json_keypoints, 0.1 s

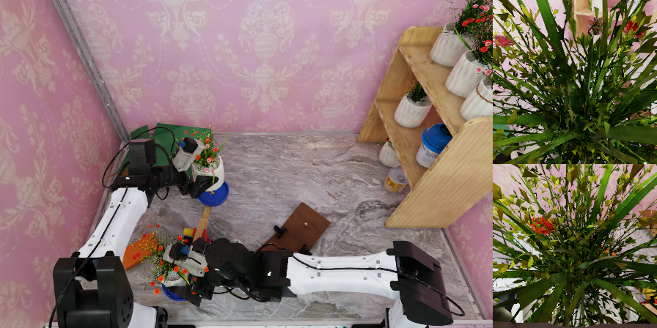R 112 226 210, 19 88 -44, 98 -21 0, 83. L 380 180 247, 47 -80 -36, -86 -51 2, 88. Camera -117 69 891, 62 0 -78, 0 -100 0
{"right": {"points": [89.7, 121.1, 263.5, 61.6, 237.1, 210.2, 162.6, 215.5, 210.2]}, "left": {"points": [323.2, 276.3, 290.7, 333.5, 152.3, 248.2, 426.0, 207.2, 246.4]}}

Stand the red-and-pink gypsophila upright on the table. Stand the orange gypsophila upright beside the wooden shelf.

{"right": {"points": [89.6, 118.4, 287.1, 65.9, 238.1, 243.4, 161.4, 217.0, 243.1]}, "left": {"points": [323.2, 276.3, 290.7, 335.8, 153.7, 248.1, 423.6, 205.8, 246.4]}}
